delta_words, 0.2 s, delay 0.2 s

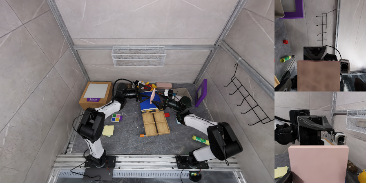R 118 600 456, -92 -12 38, 39 -4 92, 75. L 74 589 484, 100 -3 4, -3 -100 -4, 93. Camera 892, 0 76 65, 100 0 0

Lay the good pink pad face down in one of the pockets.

R right 4 up 11 tipaway 1 cw 1 tipleft 1 close 41 L right 0 open 1
